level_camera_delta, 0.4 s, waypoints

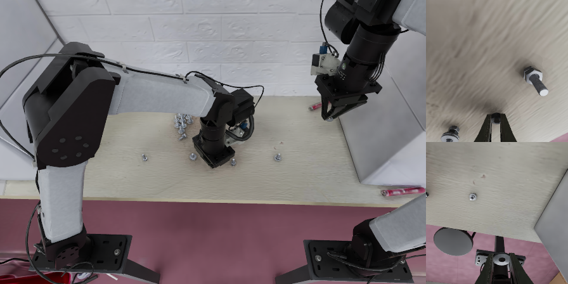R 255 363 338, 1 100 -1, 98 -1 20, 19. L -9 537 316, -2 100 -1, 59 0 -81, 11. Camera 556, -1 81 59, 100 2 0

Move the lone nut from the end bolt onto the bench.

R500500500500500500495 L502497501501500499515
